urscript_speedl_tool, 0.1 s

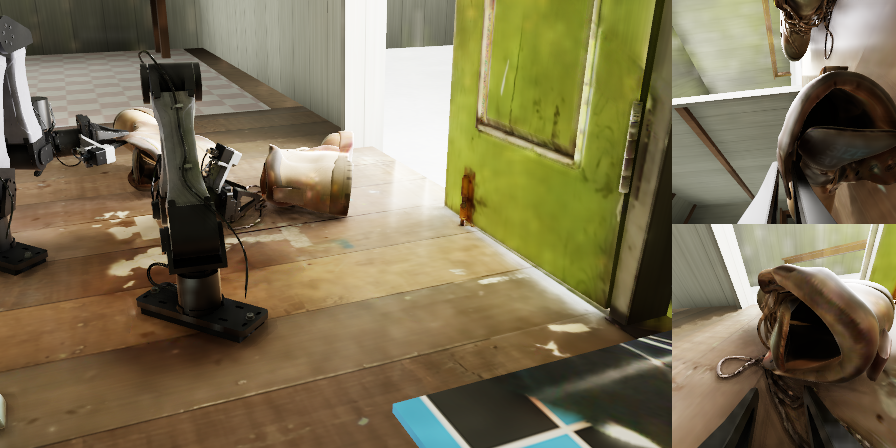R -187 455 1293, 73 11 68, 66 13 -74, 46. L -470 358 1395, 86 1 50, -6 100 7, 14. Camera 493, 0 38 93, 100 0 0

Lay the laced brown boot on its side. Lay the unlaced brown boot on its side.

speedl(in_tool([-0.003, -0.003, 0.000, 0.00, 0.03, 0.00]), a=5) # right
rq_move(129) # right
speedl(in_tool([-0.006, -0.010, 0.014, -0.02, -0.02, 0.02]), a=5) # left
rq_move(255) # left
